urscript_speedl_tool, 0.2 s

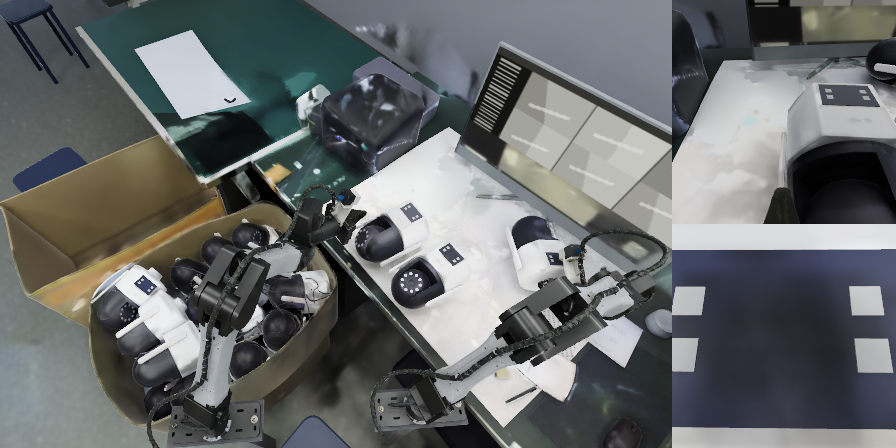R 533 908 409, -9 79 61, 100 9 2, 47. L 60 850 594, 82 22 53, 54 -1 -84, 0. Camera 981, -1 83 55, 100 1 0

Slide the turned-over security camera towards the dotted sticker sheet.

speedl(in_tool([0.000, 0.000, 0.000, 0.03, -0.02, 0.01]), a=5) # right
rq_move(244) # right
speedl(in_tool([0.000, 0.000, 0.000, 0.00, 0.00, 0.00]), a=5) # left
rq_move(255) # left
